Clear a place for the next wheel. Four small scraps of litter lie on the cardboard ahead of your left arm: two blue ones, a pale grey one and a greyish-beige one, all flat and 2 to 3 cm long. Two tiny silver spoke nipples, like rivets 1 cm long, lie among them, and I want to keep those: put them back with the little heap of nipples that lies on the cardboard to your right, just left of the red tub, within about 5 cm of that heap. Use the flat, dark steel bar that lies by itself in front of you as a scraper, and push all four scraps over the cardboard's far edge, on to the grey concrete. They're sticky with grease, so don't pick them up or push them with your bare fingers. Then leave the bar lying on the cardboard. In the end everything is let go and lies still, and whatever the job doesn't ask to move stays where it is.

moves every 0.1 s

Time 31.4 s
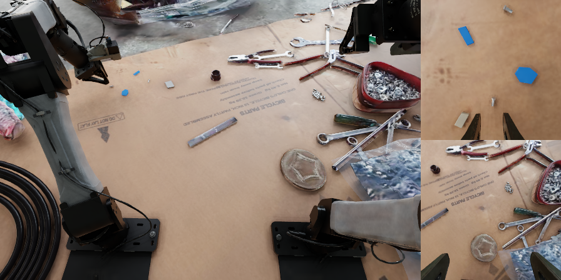C558 R570563338498588548600501501092 L413630390532593517537504407026

L504514505498500498500
L504512505498500498500
L503508505499500498500
L503506505
L503506504499500499500
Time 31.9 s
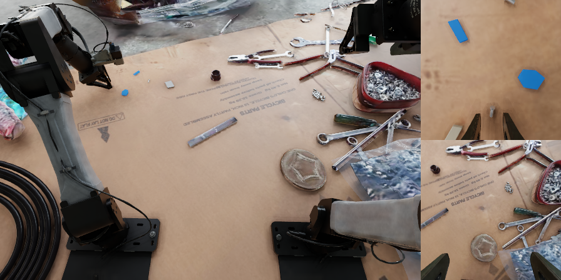C558 R570563338498588548600501501092 L413635390533593513537500407026

L503507503
L503507503499500498500
L503504503
L502502504
L502502504
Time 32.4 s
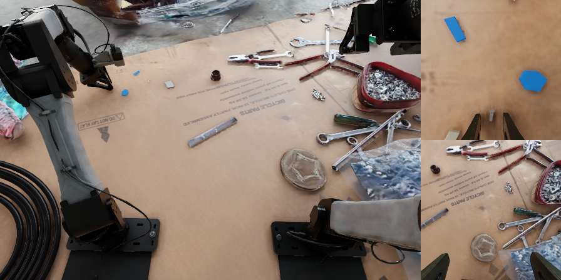C558 R570563338498588548600501501092 L413636390534593512537499407026

L502502503
L502502503
L502502503
L502502503
L502503503
L502502503
L503502503
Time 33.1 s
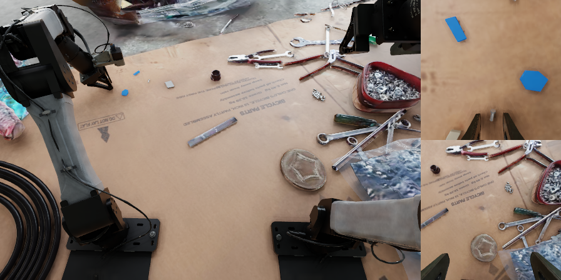C558 R570563338498588548600501501092 L413636390534593512537499407026

L503502502
L503502502
L503502502
L503502502500500499495
L503502502500500499495
L503502502500500499492
L503502502501500499492
L503502502501500499492
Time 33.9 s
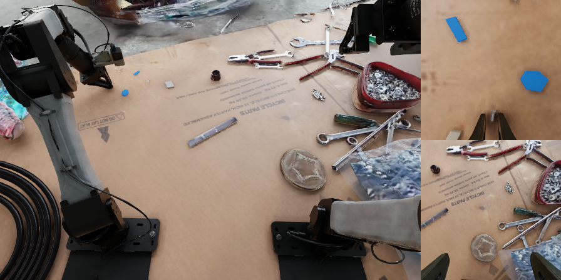C558 R570563338498588548600501501092 L413636390534593512537499407014

L503503501500500499493
L503502501500500499495
L503502501500500499495
L503502501500500499495
L503502501
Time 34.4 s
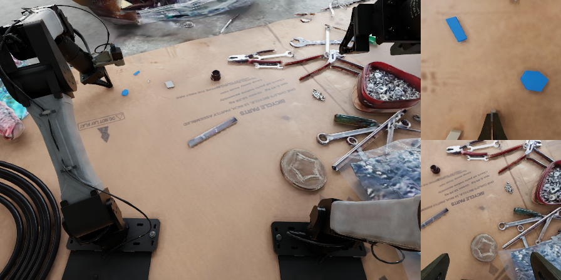C558 R570563338498588548600501501092 L413636390534593512537499407004

L503502501
L503502501
L503502501500501499506
L503502501
L503502501
L503502501
L503502501
L503502501
L503502501
L503502501
L502502501
L503502501
L503502501
L502502501
L503502501
L501483504504501501500
L500464508509501502500
L500443512514501505500
L501423517519500507500
L499428515518500506500
L505436518517499506500
L512448523517498506500
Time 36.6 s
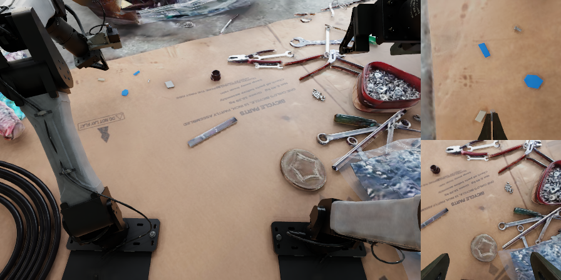C558 R570563338498588548600501501092 L415621396529592527535516408004

L524463525513498504500
L532472520508497502500
L532484516504496501500
L530492515503495501500
L529498514502494501500
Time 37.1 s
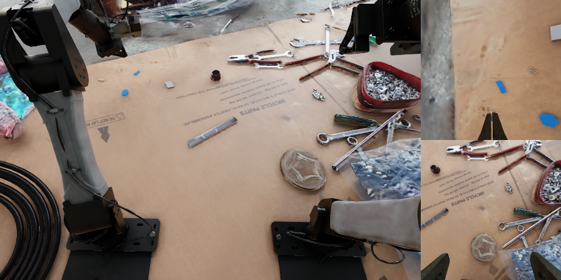C558 R570563338498588548600501501092 L429617406528590535534525409003

L529504512500494500500
L531508510499494500500
L531513510498494500500
L531518508497494500500
L531519507497494499500
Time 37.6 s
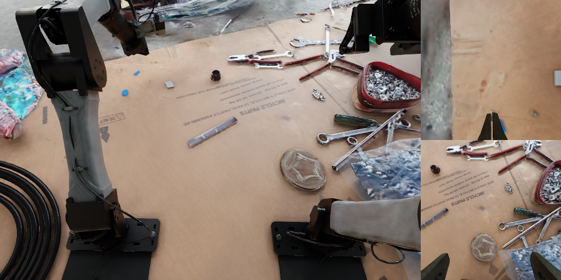C558 R570563338498588548600501501092 L447620413528589537537526411003

L531515507499494499500
L532511506499494499500
L534509505499494499500
L534509505500493499500
L534507505500493499500
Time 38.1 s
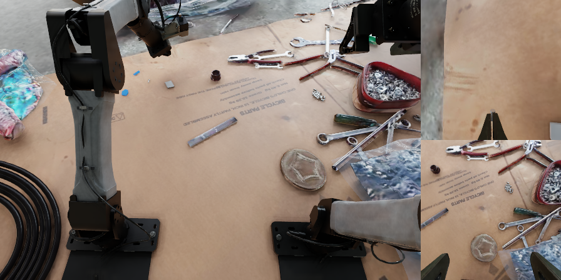C558 R570563338498588548600501501092 L464624417530587540540527412003

L533508502500493499500
L533507502500494498500
L533508501500494498500
L533508500500494498500
L534509498500494498500
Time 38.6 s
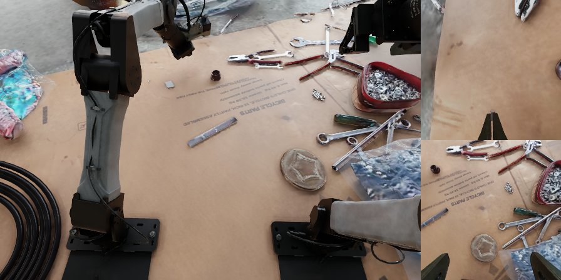C558 R570563338498588548600501501092 L481625418532584543543528414003

L534509497499494498500
L533508496499494497500
L533507497500494497500
L532505496500493497500
L533506494500494497500
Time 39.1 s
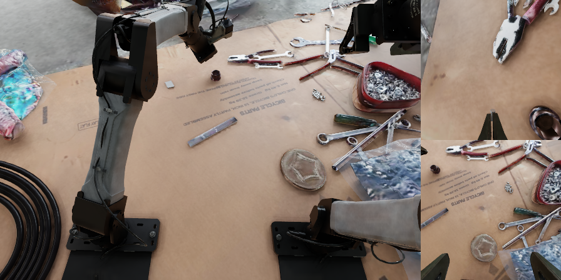C558 R570563338498588548600501501092 L499626417536581546547527416003

L533508493500494497500
L532509492499494497500
L531508491499494497500
L531507491499494496500
L531506491500494496500
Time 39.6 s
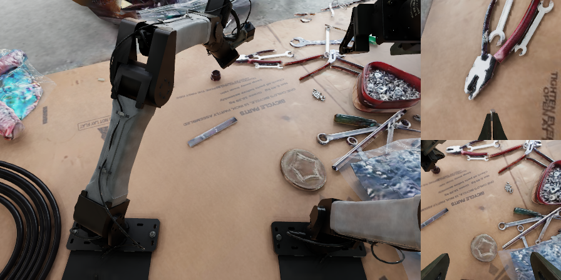C558 R570563338498588548600501501092 L520627413542577548550524417003

L531506489500494496500
L531507488499494496500
L530507487499494496500
L530507487499494496500
L529506486499494496500
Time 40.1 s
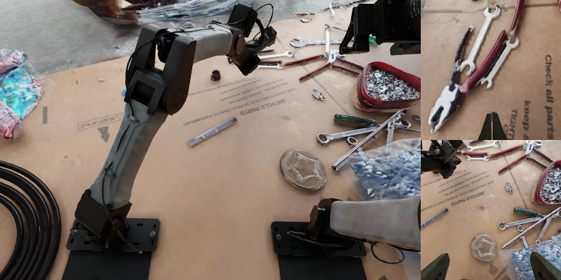C558 R570563338498588548600501501092 L537628407547573549553520418003

L529506485499494495500
L528506484498494495500
L527506483498494495500
L527506483498495495500
L527505483498495495500
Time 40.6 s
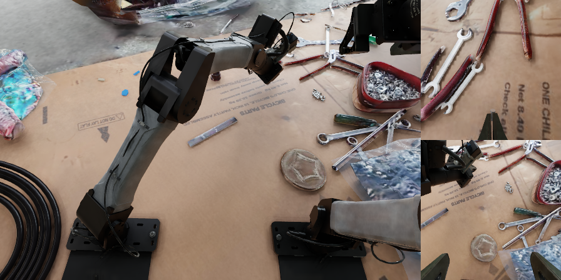C558 R570563338498588548600501501092 L554628398554569549556514418003

L527504482498495495500
L527503482499494494500
L527501482499494494500
L526501480498495494500
L525502480498495494500
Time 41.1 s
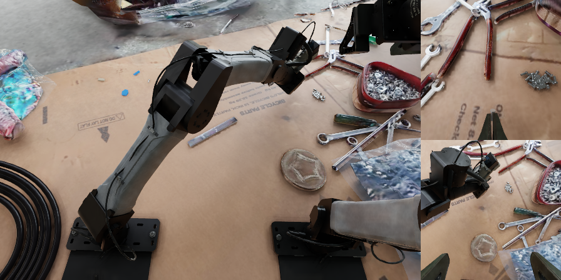C558 R570563338498588548600501501092 L570627388561564548557507418003

L524502480498495494500
L521511480497495496500
L518521480496495498500
L508534486495495501500
L499541492495495503500
